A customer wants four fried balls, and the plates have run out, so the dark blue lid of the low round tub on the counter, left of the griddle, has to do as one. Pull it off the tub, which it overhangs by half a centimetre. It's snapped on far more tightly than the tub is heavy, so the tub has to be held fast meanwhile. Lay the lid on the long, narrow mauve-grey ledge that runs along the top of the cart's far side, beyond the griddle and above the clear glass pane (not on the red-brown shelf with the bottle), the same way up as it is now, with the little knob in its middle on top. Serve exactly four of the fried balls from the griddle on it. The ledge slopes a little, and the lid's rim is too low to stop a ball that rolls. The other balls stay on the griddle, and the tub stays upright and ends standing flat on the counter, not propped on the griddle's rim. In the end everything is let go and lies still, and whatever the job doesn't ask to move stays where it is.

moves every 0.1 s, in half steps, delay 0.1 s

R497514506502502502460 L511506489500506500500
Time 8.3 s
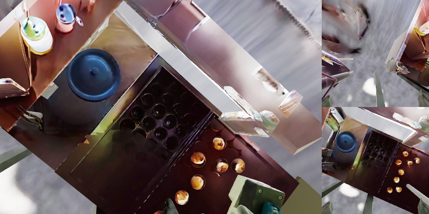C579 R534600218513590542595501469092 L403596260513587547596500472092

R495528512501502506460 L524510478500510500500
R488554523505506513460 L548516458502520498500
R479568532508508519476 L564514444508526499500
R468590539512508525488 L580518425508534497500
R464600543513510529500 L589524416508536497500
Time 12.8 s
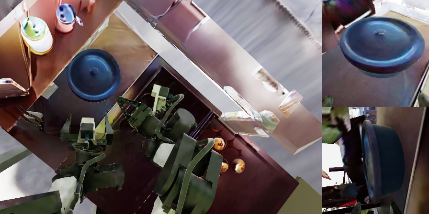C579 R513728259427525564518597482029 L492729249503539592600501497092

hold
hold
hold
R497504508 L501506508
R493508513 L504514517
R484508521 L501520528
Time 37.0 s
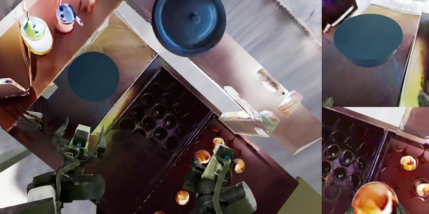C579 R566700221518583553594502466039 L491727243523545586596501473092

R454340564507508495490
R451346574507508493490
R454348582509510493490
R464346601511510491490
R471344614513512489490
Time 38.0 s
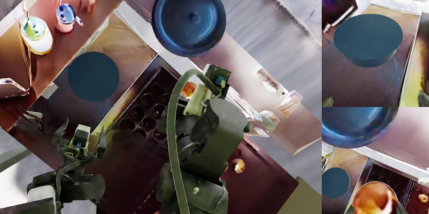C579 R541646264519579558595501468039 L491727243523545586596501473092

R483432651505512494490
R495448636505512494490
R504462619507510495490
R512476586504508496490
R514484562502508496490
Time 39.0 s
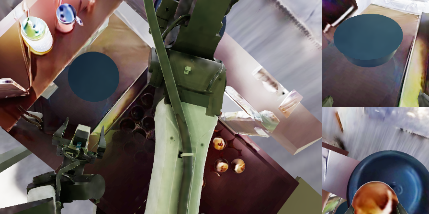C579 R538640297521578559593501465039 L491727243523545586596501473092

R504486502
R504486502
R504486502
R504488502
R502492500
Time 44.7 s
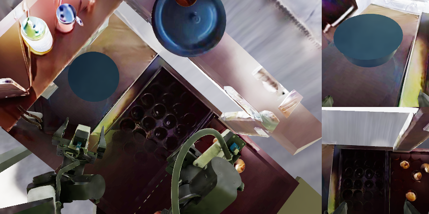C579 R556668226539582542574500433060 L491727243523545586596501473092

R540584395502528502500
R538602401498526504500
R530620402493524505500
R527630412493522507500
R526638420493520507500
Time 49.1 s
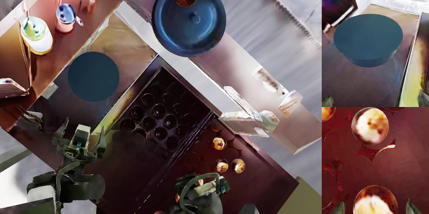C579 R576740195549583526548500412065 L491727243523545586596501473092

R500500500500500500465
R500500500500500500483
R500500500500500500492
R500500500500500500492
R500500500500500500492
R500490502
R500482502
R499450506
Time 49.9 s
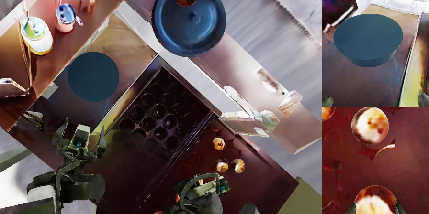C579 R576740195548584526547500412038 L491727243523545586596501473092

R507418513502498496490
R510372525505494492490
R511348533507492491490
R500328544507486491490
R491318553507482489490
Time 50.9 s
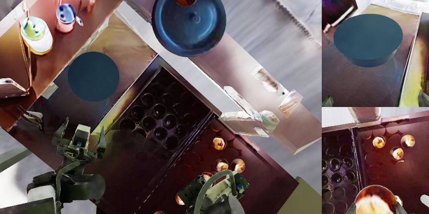C579 R563687208539586534566501425038 L491727243523545586596501473092

R481334611516466483490
R484334623518466484490
R479340629517466486490
R479350637515466485490
R476356642515468487490
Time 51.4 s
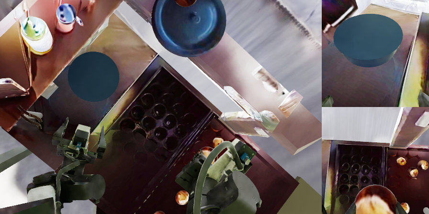C579 R556660231531583546581501442038 L491727243523545586596501473092

R477370653515470487490
R479390659511472491490
R482418663507476493490
R489430672509480493490
R497450656509486493490
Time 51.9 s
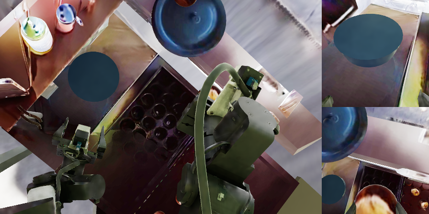C579 R551641265524580556591501459038 L491727243523545586596501473091

R503468635507490495490
R509480595505496494490
R511482571505500494490
R510482545505502494490
R509478533507502495490
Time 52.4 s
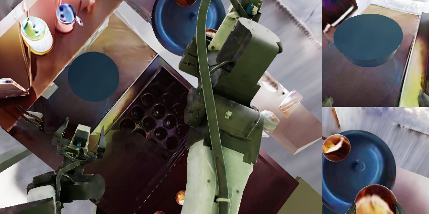C579 R550640284521579557593501464038 L491727243523545586596501473091

R506480519505502494490
R505480511505502494490
R505480509505502494490
R505480509504502496490
R505482509504502496490
R505482509
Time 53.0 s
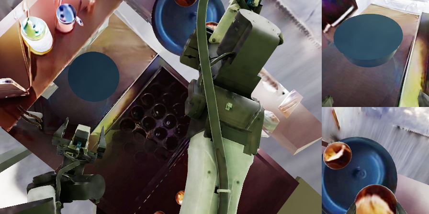C579 R551639286522578558593501464038 L491727243523545586596501473091

R502490504
R502494502
hold
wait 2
R508514521
R516528540
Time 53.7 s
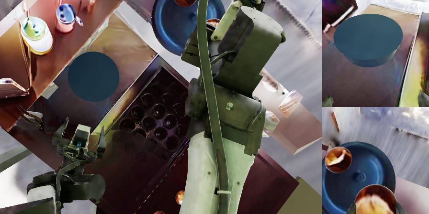C579 R552637288523577559593500464038 L491727243523545586596501473091

R520550546
R516564540
R512552525
R508536517
R507516511
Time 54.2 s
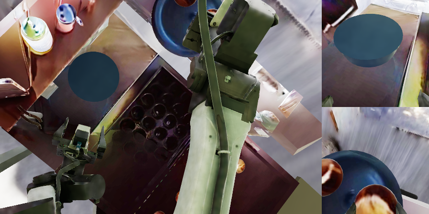C579 R554648295523578558593500463038 L491727243523545586596501473091

R505512507
R504512502
R504510502
R502510500
R502510500
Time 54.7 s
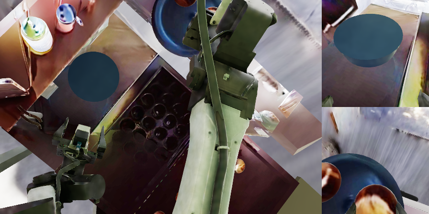C579 R555648296523577559593500463038 L491727243523545586596501473091

R502510500
R502510500
R502510498
R502508496
R500508496
R500506496
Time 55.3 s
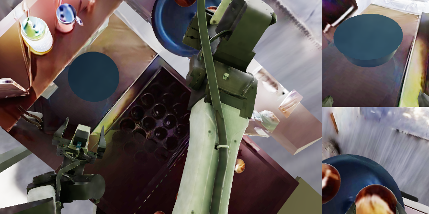C579 R555648296523577560593500463038 L491727243523545586596501473091

R500508496
R500508496
R498508496
R498506496498500500523
R498506496498500500523
R498502498498500500514
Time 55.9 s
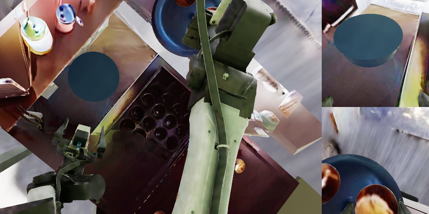C579 R555649296523577559593500463059 L491727243523545586596501473091

hold
R500492498
R502486498
R499468492
R495448487
R488424461
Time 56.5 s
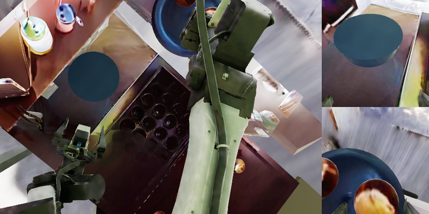C579 R554651294522580556593500463060 L491727243523545586596501473091

R482400436508500497500
R477402381511506495500
R481416349513510495500
R488452332510520497500
R498482333506530499500
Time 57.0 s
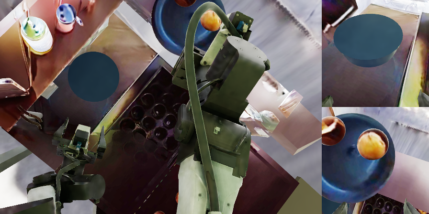C579 R548643270524579556592500461060 L491727243523545586596501473091

R499510341504538500500
R503522348504544500500
R508530356504552498500
R514536361504556498500
R517546369504560498500
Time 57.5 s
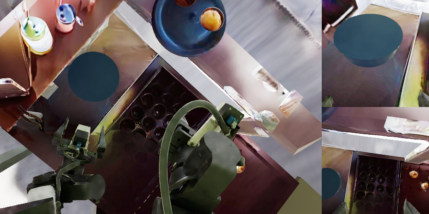C579 R546653237535581547579501439060 L491727243523545586596501473091

R520554373504562498500
R522564382504562498500
R523570384504562498500
R523580390502564498500
R522586394502562498500
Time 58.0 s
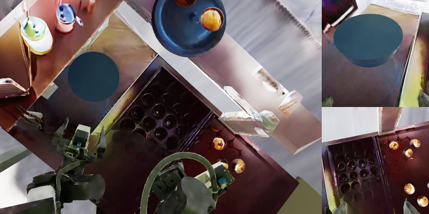C579 R548671213548582530553501415060 L491727243523545586596501473091

R526600400500562498500
R522614398496560502500
R519626403496556502500
R519630411496554502500
R516644417492548503500
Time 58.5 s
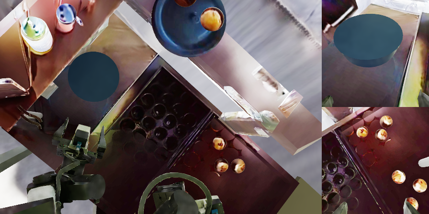C579 R553696196556582513520503402060 L491727243523545586596501473091

R515650425492542503500
R515636447494532501500
R519616472498524498500
R519580488501516494500
R517558494501510494500
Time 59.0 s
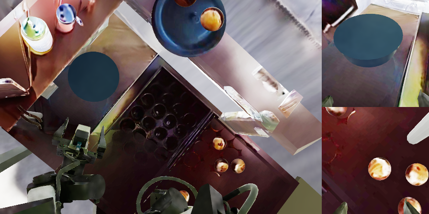C579 R553726185553585500501499400060 L491727243523545586596501473091

R516530498501508494500
R516518500501506494500
R518504504503506492500
R518500504503506492500
R518498504501506494500
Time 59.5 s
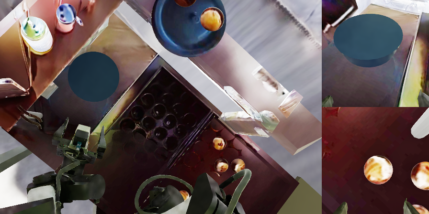C579 R553730185553584500500499400060 L491727243523545586596501473091

R518496504501506494500
R516496504501506494500
R516496504501506494500
R514496503501504494500
R510496501
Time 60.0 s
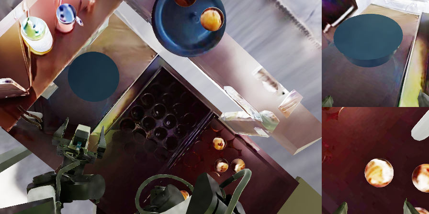C579 R554730185555583499499500400060 L491727243523545586596501473091

R506496501
R504498502
R504498504
R502498504
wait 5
R516518500500500500506
R534538497500500500506
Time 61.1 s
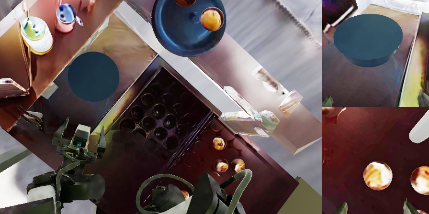C579 R556730185556583498497500400063 L491727243523545586596501473091

R537554492
R525560488495494506500
R509550491495490508500
R500536496497490508500
R492524497497492508500
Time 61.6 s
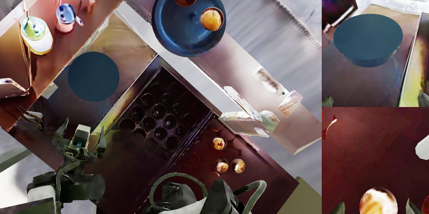C579 R564738185558581498494501400065 L491727243523545586596501473091

R488518499497492508500
R484516494497494508500
R484516494497494508500
R485516492497494508500
R485516492497494508500
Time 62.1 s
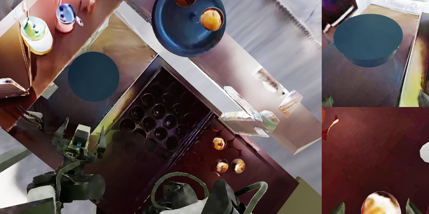C579 R565739185558581499496501400065 L491727243523545586596501473091

R486512495497496506500
R492506499
R496504500
R496502500
hold
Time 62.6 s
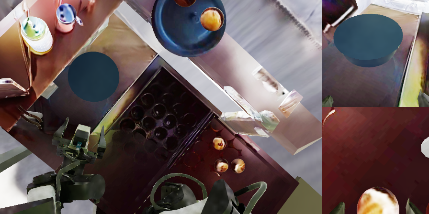C579 R563740184556583499498500400065 L491727243523545586596501473091

hold
hold
R500500498500500500461
R500500498500500500461
R500500500500500500482
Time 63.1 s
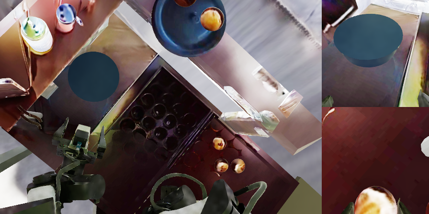C579 R563740184556583499498500400035 L491727243523545586596501473091

R500500500500500500492
R500500500500500500492
R500500500500500500492
R500490500
R500482500
R500454504
R501426510500498500490
R507386527505494494490
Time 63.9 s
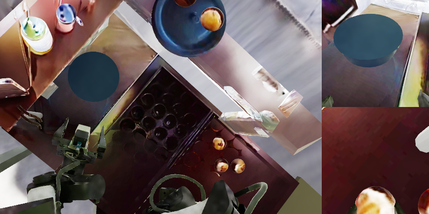C579 R561737182553585497498497400035 L491727243523545586596501473091

R508366539507488493490
R495352550507480493490
R486346559507474493490
R481348572509468491490
R480352580511464489490
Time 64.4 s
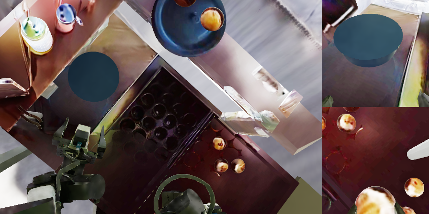C579 R558708191553584504512497401035 L491727243523545586596501473091

R476362586511462489490
R473368590511458491490
R473374596511456491490
R477376608515454489490
R478376622517452490490
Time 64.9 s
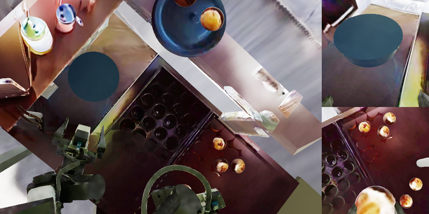C579 R550684205551584519539497408035 L491727243523545586596501473091

R474380622515452491490
R470384626513450491490
R467384627515450491490
R465388631515450493490
R463390631513450493490
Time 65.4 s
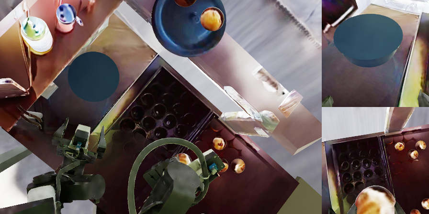C579 R543665227543582538566499425035 L491727243523545586596501473091

R461394637513452493490
R458406639509452495490
R456416640506456497490
R458418647506458497490
R459424655508462497490
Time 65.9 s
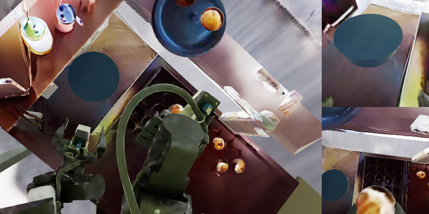C579 R536648254532580551585499447035 L491727243523545586596501473091

R460428661508466497490
R468444646508474499490
R475456628508480499490
R485470595506488499490
R489476573506492501490
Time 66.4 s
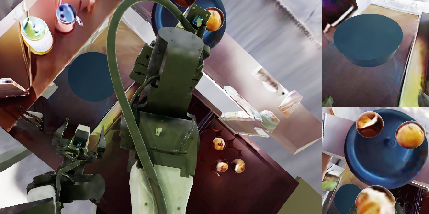C579 R532641282525579556592499461035 L491727243523545586596501473091

R491480547506494501490
R493478535506496501490
R492480521506496501490
R490480517506496501490
R490480515506496501490
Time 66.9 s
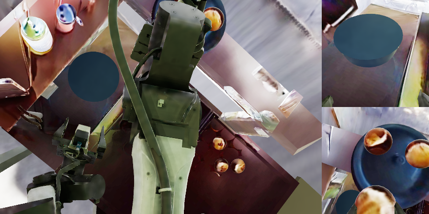C579 R532641286524579557593499462035 L491727243523545586596501473091

R490480515506498501490
R490480515506498501490
R491480513506498501490
R491484511
R495492506
R498494504
